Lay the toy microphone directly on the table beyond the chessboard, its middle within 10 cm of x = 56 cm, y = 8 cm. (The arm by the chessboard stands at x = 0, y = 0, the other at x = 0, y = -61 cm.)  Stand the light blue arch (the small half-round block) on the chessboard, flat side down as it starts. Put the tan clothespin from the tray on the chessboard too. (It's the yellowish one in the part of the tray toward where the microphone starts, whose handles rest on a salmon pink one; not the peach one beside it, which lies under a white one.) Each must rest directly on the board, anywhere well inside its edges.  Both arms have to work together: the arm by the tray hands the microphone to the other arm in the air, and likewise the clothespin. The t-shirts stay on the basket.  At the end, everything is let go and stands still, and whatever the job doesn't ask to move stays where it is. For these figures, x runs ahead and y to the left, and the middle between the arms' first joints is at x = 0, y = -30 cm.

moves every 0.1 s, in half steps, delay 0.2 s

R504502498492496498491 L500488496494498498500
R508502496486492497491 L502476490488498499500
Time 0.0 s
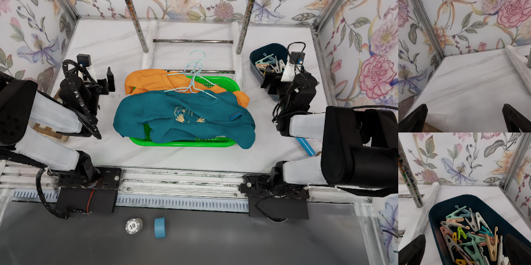C568 R566641368509522597600497492096 L402645371485516597597523511096

R510500492478488495483 L501458486484496497500
R512492493474484493488 L501454486480494497500
R508498490468480492489 L501472484468492496500
R505510482462478492495 L501490478460492496500
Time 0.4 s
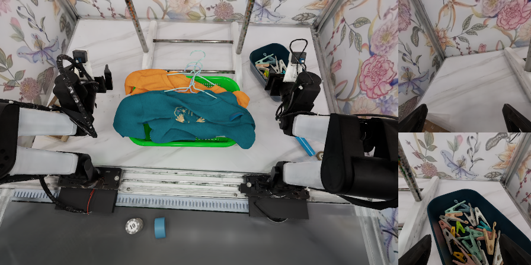C568 R568641367507529596600496494079 L403638370485518597597523511096

R503522472456476492500 L507490472454494498500
R504524466454474494500 L512484465452498500500
R504520458454474494500 L532472462450508506489
R502518450454472494500 L546466458449516513489
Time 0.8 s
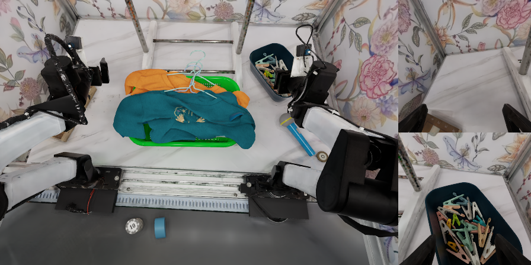C568 R571640365501543590600492503072 L404629368484530594597523509096

R499516438454470492500 L582472456451538522479
R499514432454470492500 L606478453454556532484
R500514418452470494500 L621488442456570540484
R500512410452470494500 L627490438460580544492
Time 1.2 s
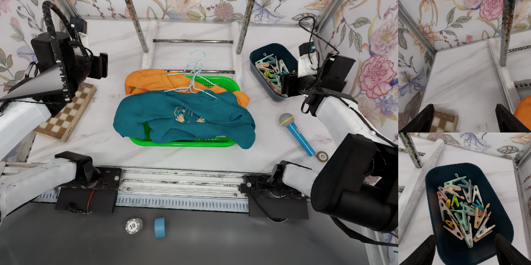C568 R574642360495562578598490514072 L415620365494546589595529492075

R499512396450470494500 L624494424464584546500
R496510386450468494500 L620496414468586548500
R496510370448466495500 L611500398472588547500
R495506360446466495500 L601502389474588547500
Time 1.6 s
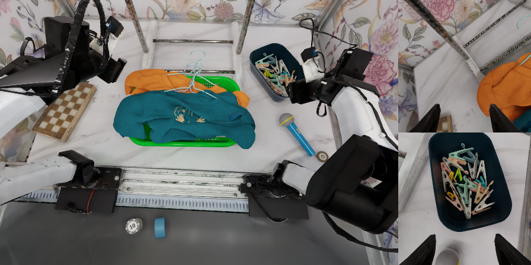C568 R577643348491578562596490527072 L437616357517562577576541450063

R493506362448468497500 L586510376478588547500
R494504370452470496500 L578516366480588545500
R493502392460474498500 L565526355482588545500
R492500412468478498500 L555532349482588547500
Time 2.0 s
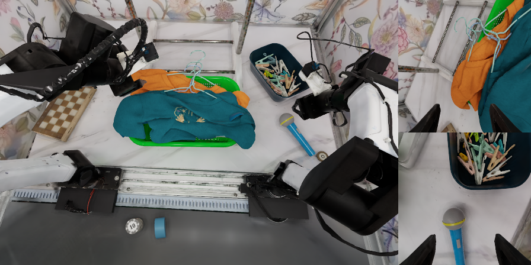C568 R579644331488591540591494540072 L456616340533575557534547419063

R491494442480484499500 L540540342484588547500
R492492464488490501500 L530544338486586545500
R493490478494494500500 L514552333488586545500
R495490484 L506556332490584543500
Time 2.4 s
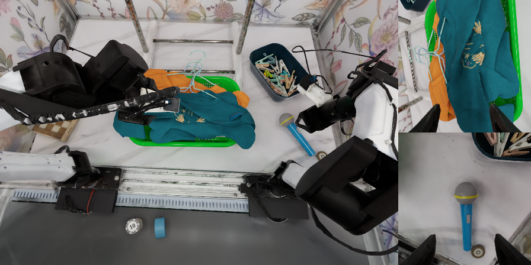C568 R579646321487596526588499548072 L467621315537587534481542411063

R495490486 L492566332492582542500
R495492488 L482576333492580544500
R496492490 L468586337494578546500
R496496494 L462588342494576544500
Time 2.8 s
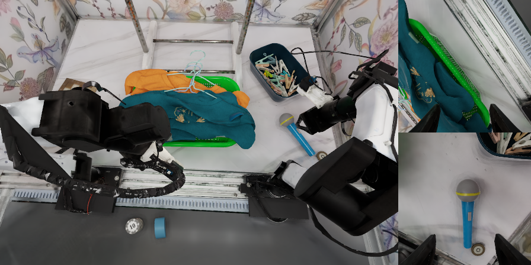C568 R579645320487596525587499550072 L471630287530594514434531431063

R498498496 L457584352494572542500
L455580360496570538500
L465562392495554530500
L472548417495542522500
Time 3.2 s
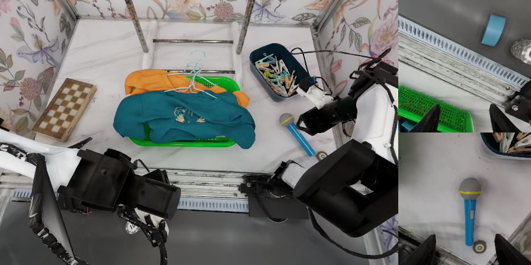C568 R579644318486596524586500550072 L466644260511599504406512467063

L482524457495522514500
L487510481496510508500
L490502492496504506500
L490500496498504506500
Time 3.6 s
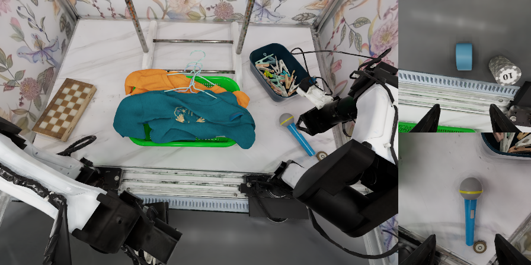C568 R579644318486596524586500550072 L463651248502600502401502488063

L490500498498502506500
L488500499498502506500
L490500498498502506500
L492500498
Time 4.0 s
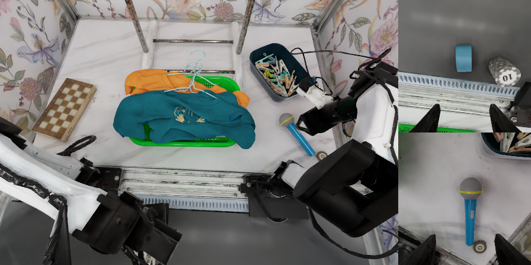C568 R579644318486596524586500550072 L463651247502600501401502489063

L494500500
L494500502
hold
hold
